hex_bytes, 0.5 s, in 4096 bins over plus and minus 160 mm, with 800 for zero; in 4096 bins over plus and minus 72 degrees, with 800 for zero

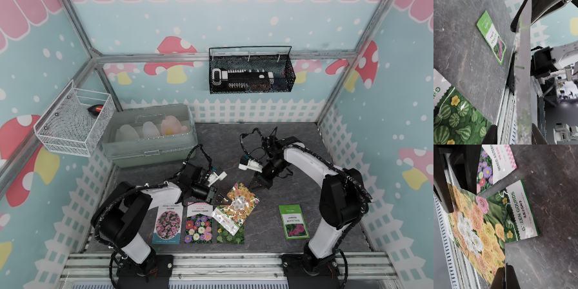R 141 742 367, -58 75 -31, 30 55 78, 1. L 43 759 321, 93 29 -24, 18 -90 -40, 26. Camera 881, 0 78 63, 100 0 0

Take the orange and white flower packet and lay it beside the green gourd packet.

80080E8097F67FD7F8FFF7EF7FB80C7FB803808FF5
